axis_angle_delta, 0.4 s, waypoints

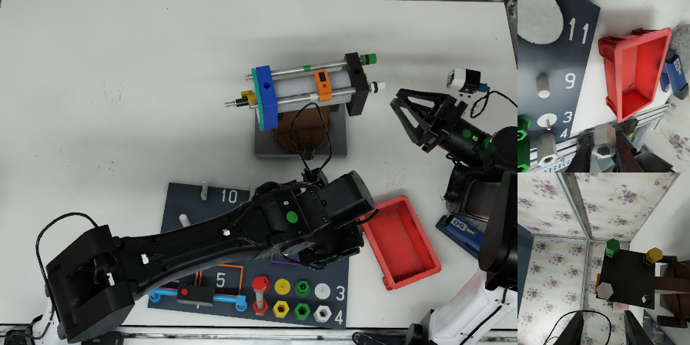R 402 -265 184, 57 82 7, 9 2 -100, 35. L 168 -174 113, -1 -51 -86, 23 -84 50, 20. Camera -23 -23 990, 34 0 -94, 1 -100 1

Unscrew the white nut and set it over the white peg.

right position: 0.0 0.0 -0.2; rotation: 0.08 0.95 0.31 0.6; gripper: 3.6
left position: -4.0 2.3 -3.9; rotation: 0.97 -0.07 -0.23 24.6; gripper: 0.0
